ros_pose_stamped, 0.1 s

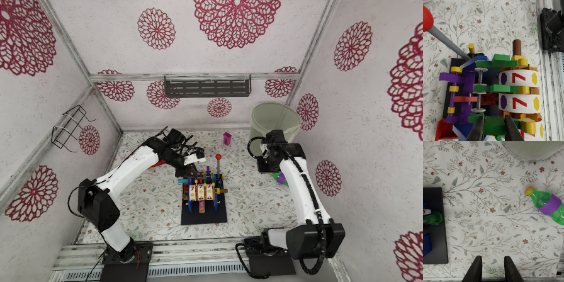R 271 -304 234, 32 0 -95, 0 -100 0, 24. L 267 8 220, -11 -63 -77, -99 -3 17, 20. Camera -116 -46 884, 65 -3 -76, -4 -100 0
right_pose: {position: {x: 0.2706, y: -0.3038, z: 0.2339}, orientation: {x: 0.987, y: -0.001, z: 0.161, w: 0.002}}
right_gripper: {position: 0.0243}
left_pose: {position: {x: 0.2666, y: 0.0083, z: 0.2196}, orientation: {x: 0.695, y: -0.633, z: 0.183, w: 0.288}}
left_gripper: {position: 0.0199}

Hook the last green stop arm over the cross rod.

right_gripper: {position: 0.0245}
left_pose: {position: {x: 0.2646, y: 0.0083, z: 0.2128}, orientation: {x: 0.693, y: -0.637, z: 0.185, w: 0.283}}
left_gripper: {position: 0.0176}
